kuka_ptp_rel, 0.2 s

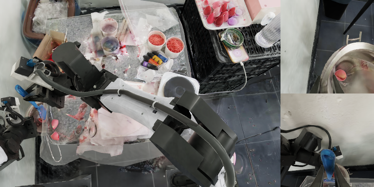R joints 46 121 79 17 -45 -6, 292 254 162, -8 95 -28, 98 2 -21, 16. L joints 33 103 19 26 16 21, 267 352 -46, 58 5 -81, 12 -99 2, 18. Camera 118 1 682, 28 -8 -96, -10 -99 5

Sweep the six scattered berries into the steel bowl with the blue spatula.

R: PTP_REL {A1 -0.52, A2 -3.16, A3 -0.12, A4 -4.38, A5 -0.64, A6 -0.31}
R: GRIP(0.0)
L: GRIP(0.6)
